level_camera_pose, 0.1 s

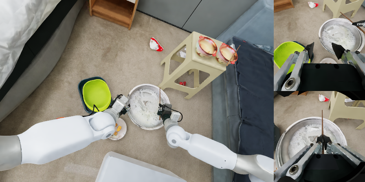R 385 829 263, 5 66 75, 100 1 -7, 6. L 127 752 244, 42 70 58, 81 0 -58, 60. Camera 1025, 24 90 38, 97 -26 0
R596707316505566575600501493006 L532688311542570558581500442060

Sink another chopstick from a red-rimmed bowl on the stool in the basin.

R596722315505567574600500494002 L532688311541570559582500442060
